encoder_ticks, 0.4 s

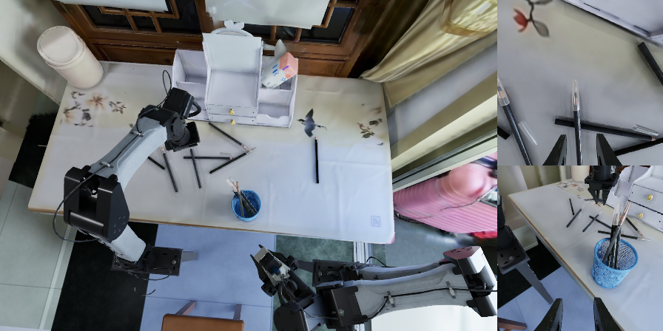R joints 108 56 31 -16 51 34, 46 -27 166, 59 69 -42, 76 -65 1, 30. L joints -14 106 79 -53 -2 -34, 370 220 72, 18 -2 -98, 33 -94 8, 29. Camera 51 0 885, 30 2 -95, 8 -100 0
3279,2687,2402,1863,2631,2432,30,1888,3252,2946,1446,2031,1662,29

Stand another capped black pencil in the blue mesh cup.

3279,2687,2402,1863,2631,2432,30,1900,3283,2948,1475,2043,1671,30
